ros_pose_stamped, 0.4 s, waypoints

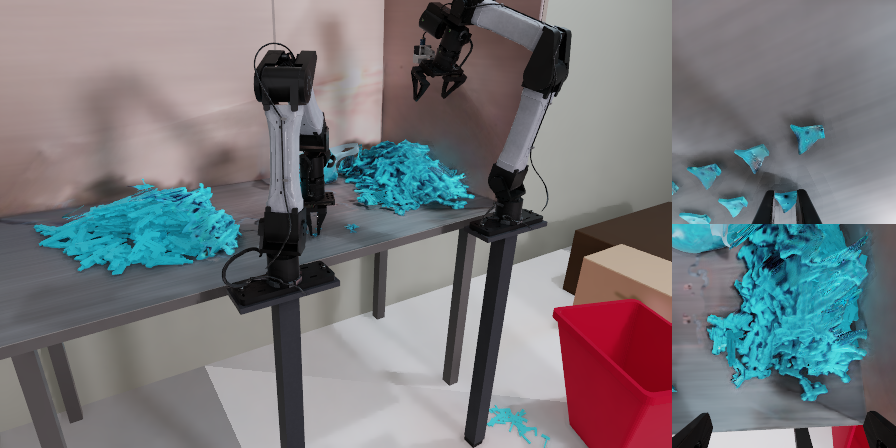R 272 -258 312, 44 -1 -90, -1 -100 0, 95. L 209 137 17, -1 -2 -100, -41 -91 2, 15. Camera -767 620 505, 80 -45 -40, -49 -87 0
right_pose: {position: {x: 0.2723, y: -0.2575, z: 0.3116}, orientation: {x: 0.974, y: -0.007, z: 0.227, w: 0.001}}
right_gripper: {position: 0.0946}
left_pose: {position: {x: 0.2088, y: 0.1366, z: 0.0171}, orientation: {x: 0.978, y: -0.210, z: -0.005, w: 0.010}}
left_gripper: {position: 0.0147}

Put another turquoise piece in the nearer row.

right_pose: {position: {x: 0.2723, y: -0.2575, z: 0.3117}, orientation: {x: 0.974, y: -0.007, z: 0.227, w: 0.001}}
left_pose: {position: {x: 0.2159, y: 0.1382, z: 0.0233}, orientation: {x: 0.980, y: -0.199, z: 0.012, w: 0.008}}
left_gripper: {position: 0.0125}
